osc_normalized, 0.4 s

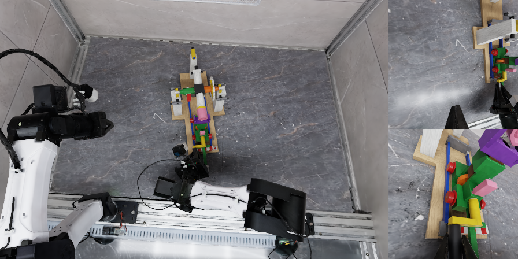R 210 15 50, 86 -10 -50, 15 -88 45, 15. L 249 285 198, 39 -35 -85, 8 -91 41, 0. Camera 23 20 829, 34 1 -94, 6 -100 1

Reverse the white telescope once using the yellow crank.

[-0.056, -0.009, -0.004, 0.003, 0.001, 0.005, 0.73, 0.000, 0.000, 0.000, 0.000, 0.000, 0.000, 1.00]
